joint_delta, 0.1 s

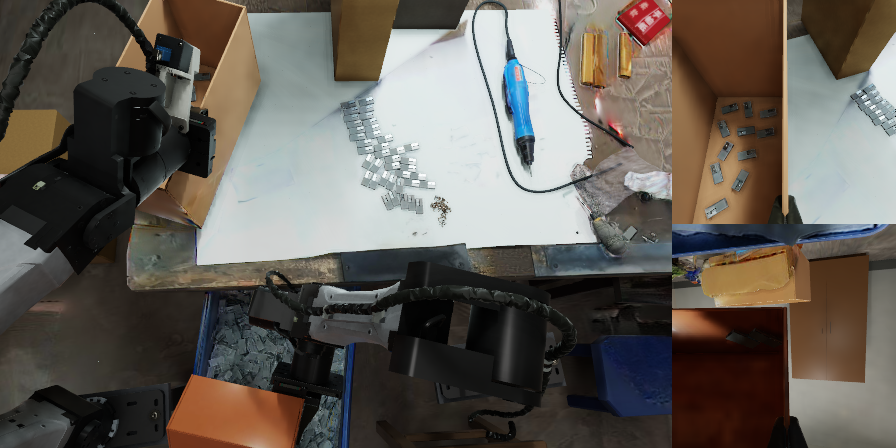R joints 70 117 53 -31 -73 87, -51 18 34, -90 31 -30, -33 -94 3, 3. L joints -33 83 65 -21 -8 -6, 370 96 213, 72 -31 -62, -40 -92 0, 2. Camera 61 -12 727, 27 -9 -96, -12 -99 6

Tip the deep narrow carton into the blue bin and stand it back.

R503524488446433464497 L500500500500500499498
